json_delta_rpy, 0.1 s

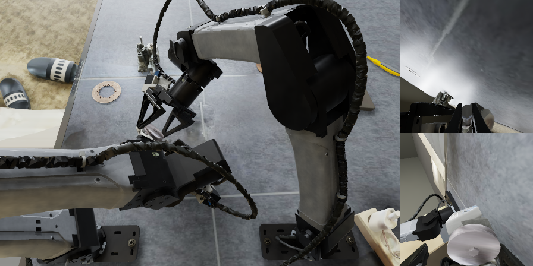R 234 104 94, -55 65 -52, 22 -49 -84, 82. L 177 52 61, 63 0 -78, -58 67 -47, 13. Camera -43 9 554, 50 -2 -87, -1 -100 1

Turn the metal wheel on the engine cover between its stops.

{"right": {"position": {"x": 6.4, "y": -7.2, "z": 9.4}, "rotation": {"roll": 0.1, "pitch": -0.2, "yaw": -0.1}}, "left": {"grip": 0.00}}
